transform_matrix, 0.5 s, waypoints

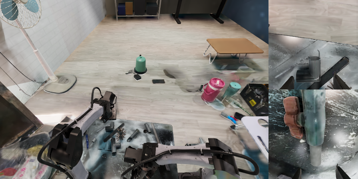R 66 -3 71, 0 1 -100, 68 73 1, 45. L 364 207 93, 28 -1 -96, 2 -100 2, 52. Camera -84 55 848, 68 -2 -73, -3 -100 0
right matrix: -0.730 0.683 -0.004 0.066 0.683 0.730 0.015 -0.003 0.014 0.008 -1.000 0.071; gripper: 0.045
left matrix: 0.959 0.019 0.284 0.364 0.024 -1.000 -0.015 0.207 0.283 0.021 -0.959 0.093; gripper: 0.052

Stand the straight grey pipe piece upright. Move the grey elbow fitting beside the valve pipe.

right matrix: -0.427 0.903 0.050 0.123 0.886 0.408 0.220 0.009 0.178 0.138 -0.974 0.085; gripper: 0.046
left matrix: 0.966 0.036 0.256 0.361 0.035 -0.999 0.006 0.204 0.256 0.004 -0.967 0.065; gripper: 0.051
